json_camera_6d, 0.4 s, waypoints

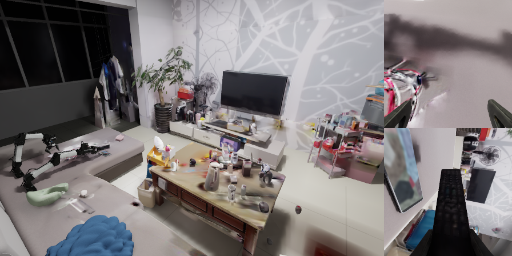R -1222 277 2471, 62 -6 78, 12 -98 -17, 45. L -1723 295 2365, 63 78 -5, -49 34 -80, 93. Camera 1366, 0 -92 -40
{"right": {"position": [-1.222, 0.277, 2.471], "rotation": [-0.775, -0.204, 0.598, 0.123, -0.977, -0.174], "gripper": 0.045}, "left": {"position": [-1.723, 0.295, 2.365], "rotation": [0.605, -0.531, -0.593, -0.489, 0.340, -0.803], "gripper": 0.093}}

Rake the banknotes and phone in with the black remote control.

{"right": {"position": [-1.222, 0.271, 2.469], "rotation": [-0.776, -0.197, 0.600, 0.108, -0.977, -0.181], "gripper": 0.000}, "left": {"position": [-1.723, 0.295, 2.365], "rotation": [0.605, -0.531, -0.593, -0.489, 0.340, -0.803], "gripper": 0.094}}
